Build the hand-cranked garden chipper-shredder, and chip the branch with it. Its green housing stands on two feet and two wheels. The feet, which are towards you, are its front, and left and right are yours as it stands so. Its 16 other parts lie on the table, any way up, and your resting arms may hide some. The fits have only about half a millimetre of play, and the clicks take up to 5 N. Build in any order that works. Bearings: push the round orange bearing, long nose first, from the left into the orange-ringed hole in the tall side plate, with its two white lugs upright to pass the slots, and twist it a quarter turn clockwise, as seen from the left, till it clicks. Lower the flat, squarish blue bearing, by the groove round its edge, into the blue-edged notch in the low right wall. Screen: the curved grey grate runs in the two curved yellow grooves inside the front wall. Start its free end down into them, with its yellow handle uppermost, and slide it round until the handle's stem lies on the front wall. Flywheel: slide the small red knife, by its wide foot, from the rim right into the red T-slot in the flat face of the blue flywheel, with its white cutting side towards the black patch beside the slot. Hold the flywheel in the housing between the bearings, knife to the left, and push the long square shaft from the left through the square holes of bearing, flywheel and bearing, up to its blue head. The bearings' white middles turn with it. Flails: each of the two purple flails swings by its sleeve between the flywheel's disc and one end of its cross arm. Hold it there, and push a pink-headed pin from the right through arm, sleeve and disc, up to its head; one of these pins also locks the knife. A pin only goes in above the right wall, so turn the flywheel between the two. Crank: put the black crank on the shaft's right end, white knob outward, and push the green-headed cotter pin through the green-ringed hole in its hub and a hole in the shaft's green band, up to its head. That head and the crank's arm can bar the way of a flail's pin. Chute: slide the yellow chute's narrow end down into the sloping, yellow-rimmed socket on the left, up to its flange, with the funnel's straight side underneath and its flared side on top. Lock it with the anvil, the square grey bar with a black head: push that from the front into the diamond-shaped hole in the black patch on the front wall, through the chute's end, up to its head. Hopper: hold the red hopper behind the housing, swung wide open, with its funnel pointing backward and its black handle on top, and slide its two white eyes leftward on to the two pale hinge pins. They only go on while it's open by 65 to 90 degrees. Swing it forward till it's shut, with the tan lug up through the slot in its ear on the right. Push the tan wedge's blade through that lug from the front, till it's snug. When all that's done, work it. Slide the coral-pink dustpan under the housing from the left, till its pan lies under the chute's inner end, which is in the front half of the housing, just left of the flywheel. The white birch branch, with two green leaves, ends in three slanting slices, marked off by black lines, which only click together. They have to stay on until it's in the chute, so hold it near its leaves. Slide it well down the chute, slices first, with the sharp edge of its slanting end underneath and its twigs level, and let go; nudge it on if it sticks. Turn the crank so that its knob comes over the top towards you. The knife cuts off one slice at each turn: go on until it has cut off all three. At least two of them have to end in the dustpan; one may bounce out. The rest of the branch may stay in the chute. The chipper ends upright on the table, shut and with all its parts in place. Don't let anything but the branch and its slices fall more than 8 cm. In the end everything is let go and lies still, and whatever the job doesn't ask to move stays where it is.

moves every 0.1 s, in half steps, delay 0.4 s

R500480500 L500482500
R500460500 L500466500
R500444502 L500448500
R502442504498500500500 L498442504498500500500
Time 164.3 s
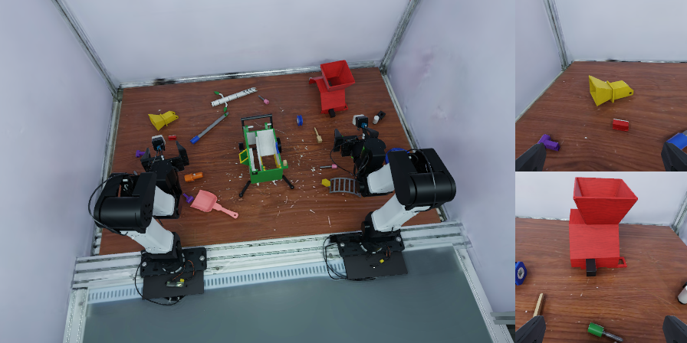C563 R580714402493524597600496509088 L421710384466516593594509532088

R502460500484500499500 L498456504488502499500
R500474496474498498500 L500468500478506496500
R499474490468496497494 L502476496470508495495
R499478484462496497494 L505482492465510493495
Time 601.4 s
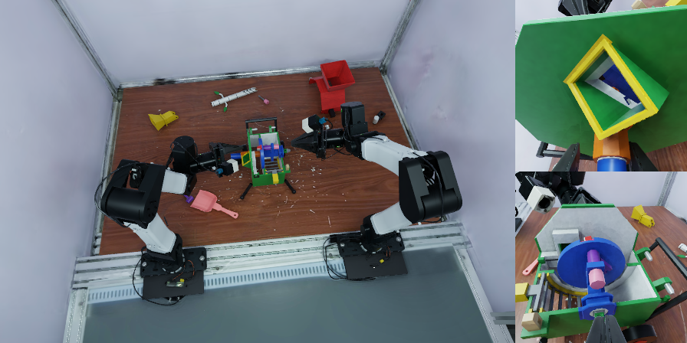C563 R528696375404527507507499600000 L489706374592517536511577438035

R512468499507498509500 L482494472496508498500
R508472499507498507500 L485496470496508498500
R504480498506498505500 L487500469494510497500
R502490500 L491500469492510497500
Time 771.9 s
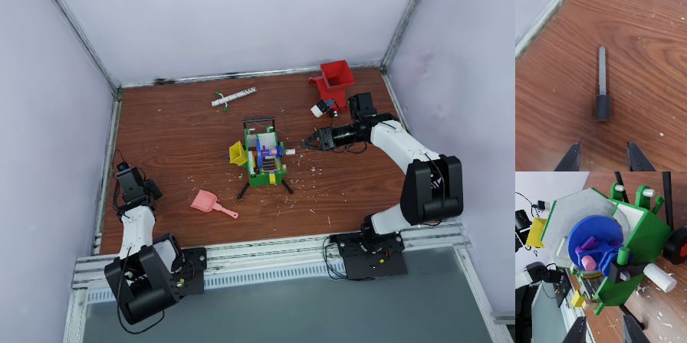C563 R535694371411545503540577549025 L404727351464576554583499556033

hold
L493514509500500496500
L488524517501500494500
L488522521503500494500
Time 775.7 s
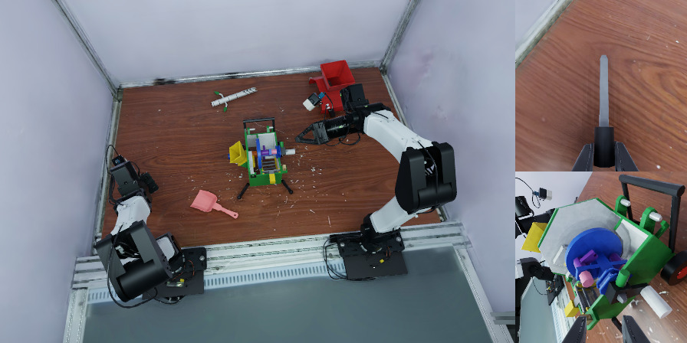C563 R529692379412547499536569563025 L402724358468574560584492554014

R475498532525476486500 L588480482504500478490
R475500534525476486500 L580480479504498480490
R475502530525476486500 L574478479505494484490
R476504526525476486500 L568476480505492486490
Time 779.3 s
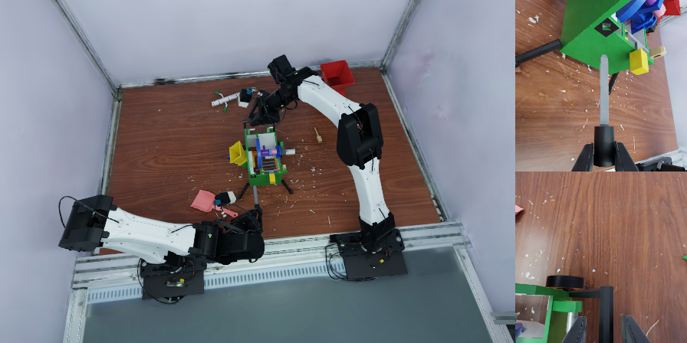C563 R495705403430571493490499599025 L501708327542550576570429509014

L493500513
L493500507
R500498500498502500475 L493500505
R500498500500500500475 L493500505
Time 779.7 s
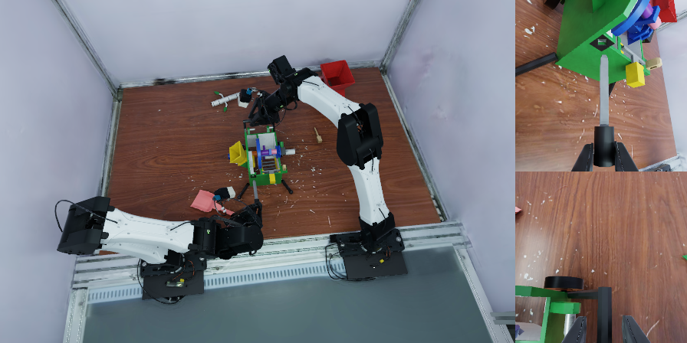C563 R495705403430571493491500600025 L501707330541549577570429508014

R500498500500500500490 L491500505
R500498500500500500491 L492500503
R500498500500500500491 L492500503
L494500503
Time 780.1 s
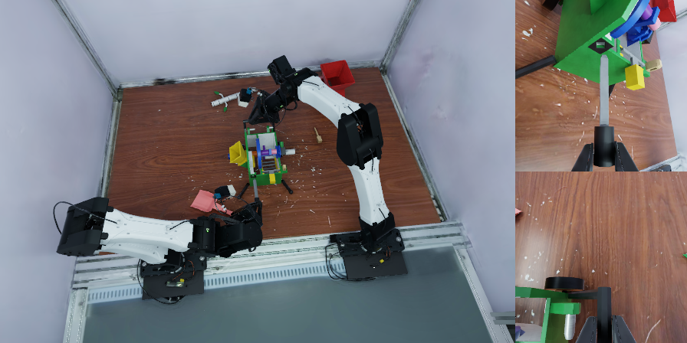C563 R495705403430571493492501600010 L501707331542549576570429507014

L496500504
hold
hold
hold
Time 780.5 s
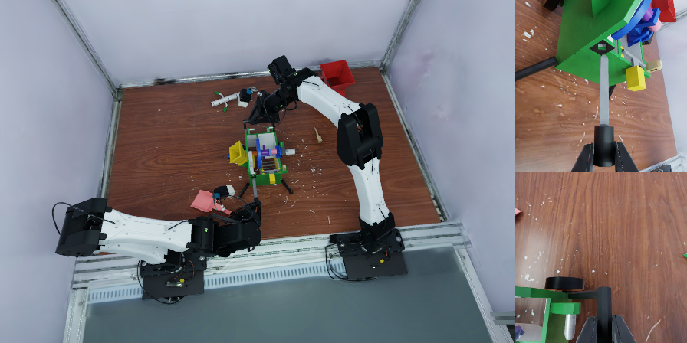C563 R495705403430571493492501600010 L500707331542549576570429507014

hold
L498498502498502496490
L498498504495502491490
L498498504495504491490
L504500500496504496490
L508502497496506498490
L508504497496506500490
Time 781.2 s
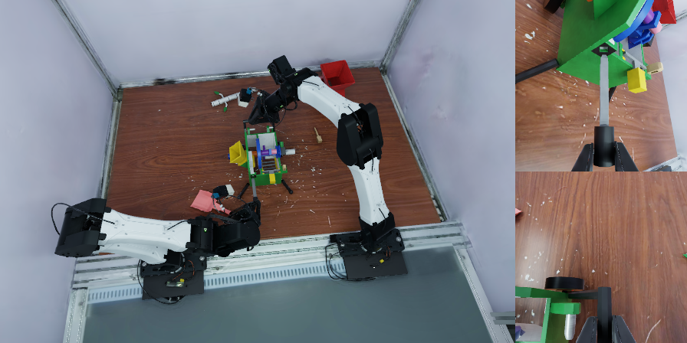C563 R495705403430571493492501600010 L499707332542548577569428508014

L508504499496504500490
L506504499
L508504499
L506504499
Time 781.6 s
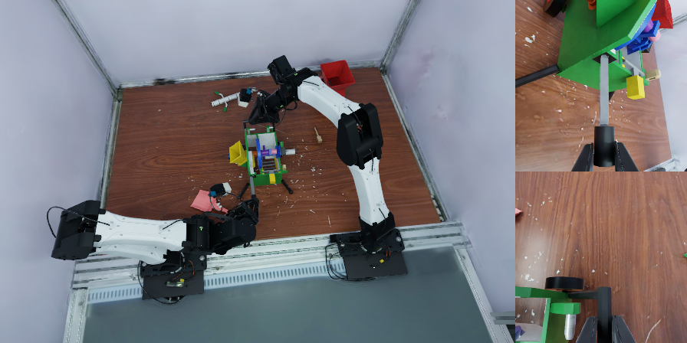C563 R495705403430571493491501600010 L499707333543547577567426508014

L506504499
L504504498
L504504496
L504504498
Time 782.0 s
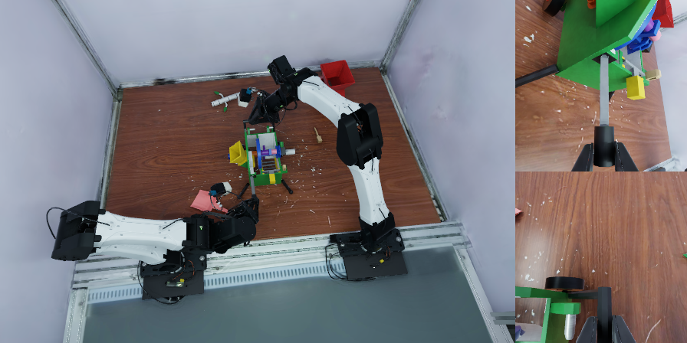C563 R495705403430571493491501600010 L499707333544548576567426508014

L504504498
L502504498
L502502498
hold
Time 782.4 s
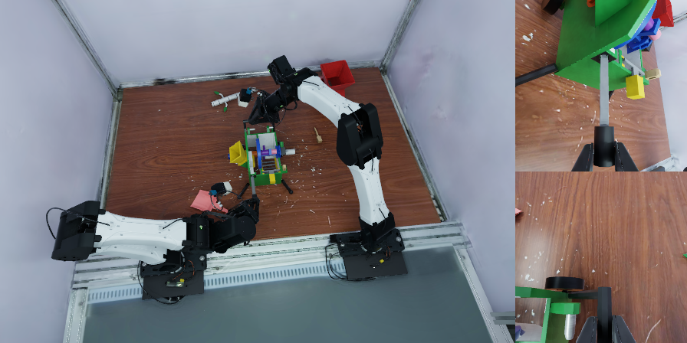C563 R495705403430571493491501600010 L499707333544548576567426508014

hold
L500500498
L500502498500502502490
hold
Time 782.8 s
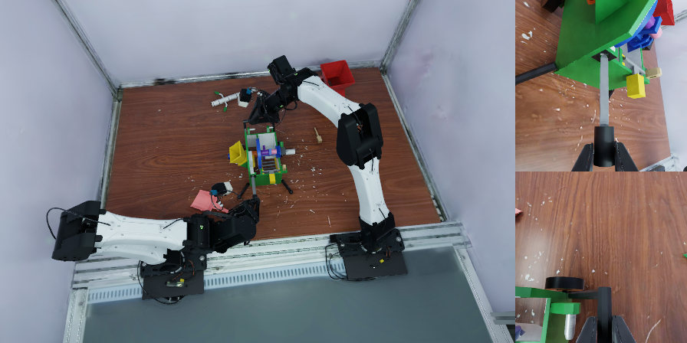C563 R495705403430571493491501600010 L499707333544548575567426508014

hold
hold
hold
hold
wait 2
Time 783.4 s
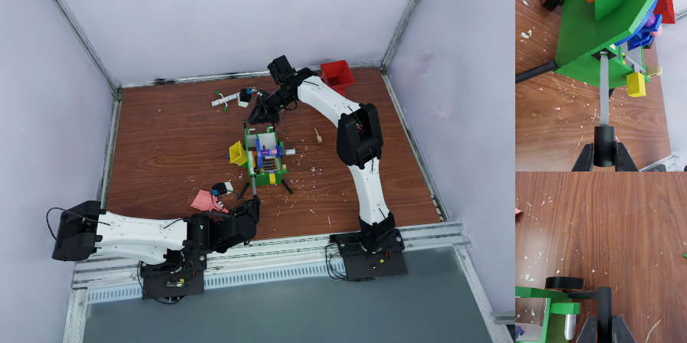C563 R495705403430571493491501600010 L500707333545549575567426508014

hold
L500500500500502502490
L498500502
hold
L497498506
L497498506
L497498506
L499498506
L499498506
L501496506
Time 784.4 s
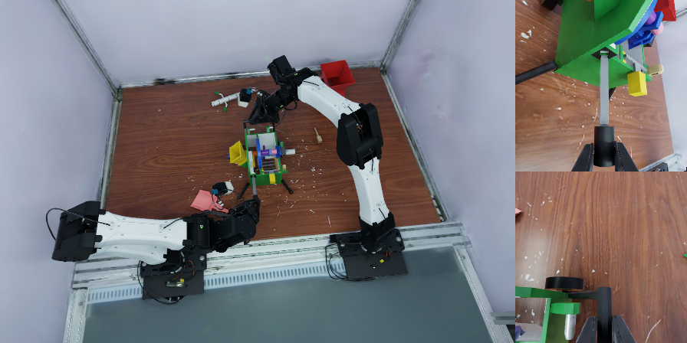C563 R495705403430571493491501600010 L500707333545550574568427507014

L501496506
L501498506
L501498506
L501498506
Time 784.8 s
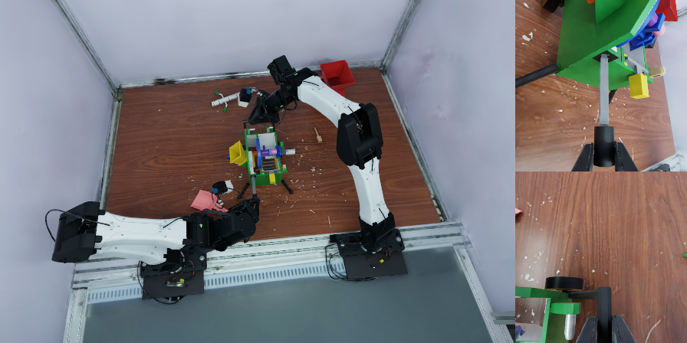C563 R495705403430571493491501600010 L499708334545550574569428507014

L499498506
L499500506
hold
hold
